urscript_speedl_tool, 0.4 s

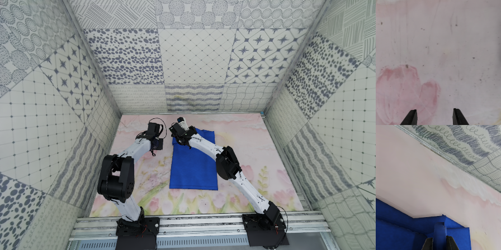R 41 807 628, 37 47 80, 76 -65 3, 11. L -194 810 507, -8 88 48, 100 8 1, 35. Camera 890, 1 77 64, 100 -1 0

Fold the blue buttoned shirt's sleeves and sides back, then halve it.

speedl(in_tool([-0.014, -0.040, 0.010, -0.01, 0.02, 0.00]), a=5) # right
rq_move(152) # right
speedl(in_tool([0.001, -0.009, 0.001, 0.02, 0.00, -0.03]), a=5) # left
rq_move(152) # left
